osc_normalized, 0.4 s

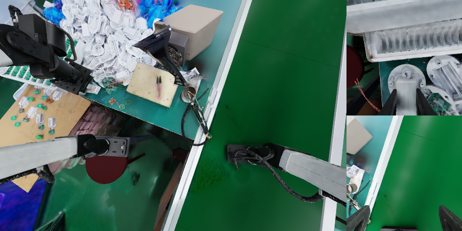R 276 -350 306, 44 3 -90, 0 -100 -3, 94. L 254 395 57, 12 32 -94, 94 -35 0, 25. Camera 74 4 442, 17 3 -99, 5 -100 -2

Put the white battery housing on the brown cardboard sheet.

[0.000, 0.000, 0.000, 0.000, 0.000, 0.000, -1.00, -0.006, 0.002, -0.008, -0.001, 0.010, 0.000, 1.00]
